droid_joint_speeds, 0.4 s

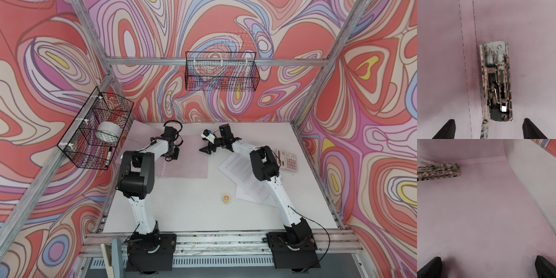R joints 26 158 124 -2 -45 -28, 537 91 18, 20 88 -42, 98 -22 0, 88. L joints -7 112 75 -32 -11 4, 439 283 50, 38 15 -91, -12 -97 -21, 64. Camera -115 72 873, 63 -2 -78, -2 -100 1

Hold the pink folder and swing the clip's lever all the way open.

[0.00, 0.00, 0.00, 0.00, 0.00, 0.00, 0.09, -0.22, 0.13, 0.01, 0.02, -0.69, 0.16, 0.33]
